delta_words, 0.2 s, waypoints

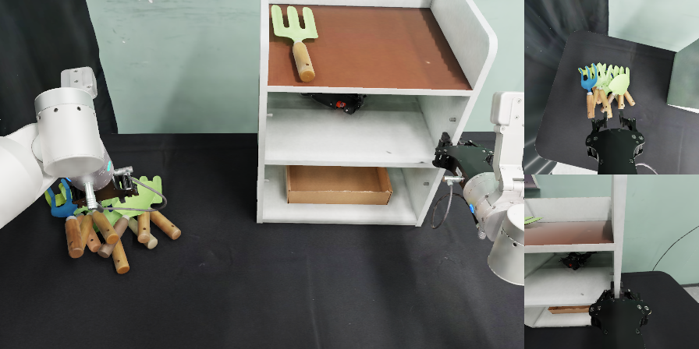R 324 502 567, 1 21 98, 100 0 -1, 11. L -226 561 480, -12 89 43, 95 -2 30, 29. Camera 719, 2 72 69, 100 -3 0

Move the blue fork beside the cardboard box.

R tipaway 0 close 11 L left 31 down 19 near 7 tipnear 2 ccw 2 tipright 1 close 1
